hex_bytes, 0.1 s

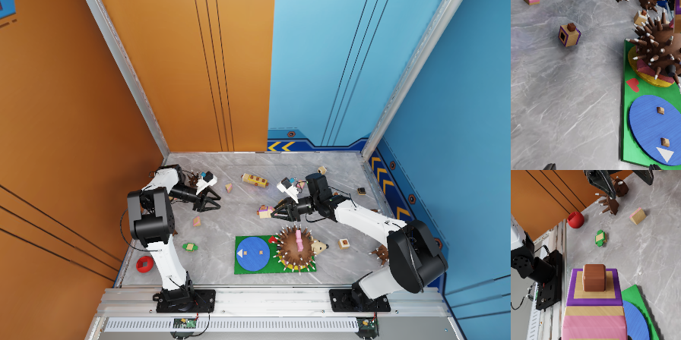R 65 690 377, -94 32 -7, 14 58 80, 31. L -157 733 448, 89 45 -4, 14 -35 -93, 56. Camera 884, 0 76 65, 100 1 0

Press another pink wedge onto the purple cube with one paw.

800800800800800800FFF7737CB7908657C28326B4
